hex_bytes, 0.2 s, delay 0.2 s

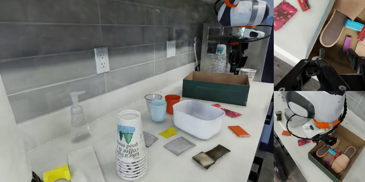R 497 204 855, -3 100 2, 7 -2 100, 42. Camera 373, -1 32 95, 100 4 0

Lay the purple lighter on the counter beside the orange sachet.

79D8718177F77FC85B646
